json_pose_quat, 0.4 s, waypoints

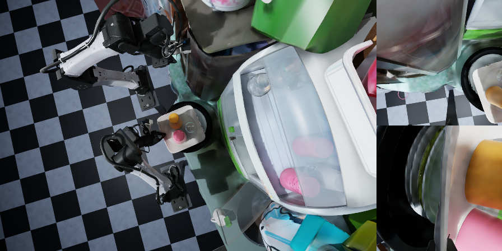R 12 16 155, 77 3 -64, 63 8 77, 8. L 180 250 554, 51 -3 -86, -24 -96 -11, 25. Camera 130 -69 1233, 3 9 -100, 95 -32 0
{"right": {"position": [0.012, 0.016, 0.155], "rotation": [0.303, 0.608, 0.671, 0.298], "gripper": 0.008}, "left": {"position": [0.180, 0.250, 0.554], "rotation": [0.019, -0.955, 0.132, -0.263], "gripper": 0.025}}

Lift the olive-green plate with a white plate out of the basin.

{"right": {"position": [-0.142, -0.029, 0.150], "rotation": [0.256, 0.580, 0.706, 0.315], "gripper": 0.000}, "left": {"position": [0.155, 0.164, 0.450], "rotation": [0.103, -0.895, 0.323, -0.291], "gripper": 0.026}}
